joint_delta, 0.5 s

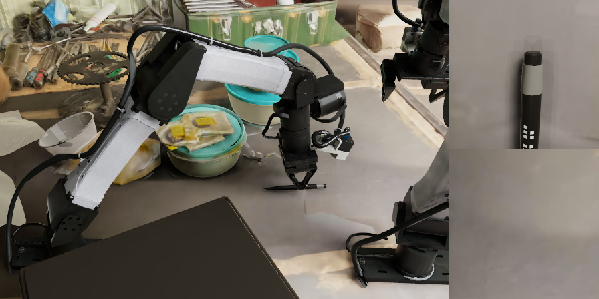R joints -8 74 73 -69 -2 -7, 277 -341 198, 35 0 -94, 0 -100 0, 91. L joints -64 133 112 -61 2 19, 210 -126 32, 4 -14 -99, -99 -13 -2, 47. Camera -527 -4 643, 80 4 -59, 5 -100 0

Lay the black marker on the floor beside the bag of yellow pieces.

R500500500500500500501 L501539485504509513457
